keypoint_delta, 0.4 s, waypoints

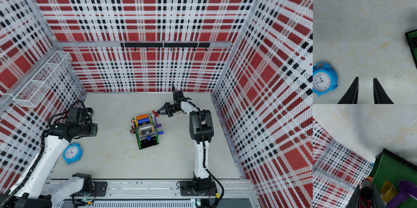R 19 779 579, -87 49 6, 24 52 -82, 16. L -352 675 380, 1 86 50, 100 -1 0, 22. Camera 879, 0 76 65, 100 0 0

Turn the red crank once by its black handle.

R505513480503509495501502503 L500500500496501500505501500
